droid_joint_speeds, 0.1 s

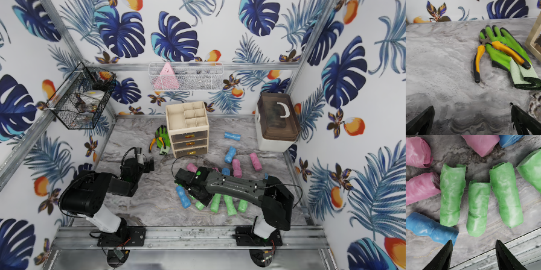R joints 64 93 70 -65 9 99, 152 -53 98, 14 -2 -99, -58 -82 -6, 54. L joints -8 95 20 49 -8 -2, 380 276 49, 89 2 -45, 0 -100 -4, 94. Camera -116 -58 886, 62 0 -78, 0 -100 0

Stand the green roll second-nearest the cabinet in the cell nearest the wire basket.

[0.05, 0.07, 0.02, 0.02, -0.06, 0.09, 0.44, 0.00, 0.00, 0.00, 0.00, 0.00, 0.00, 0.00]
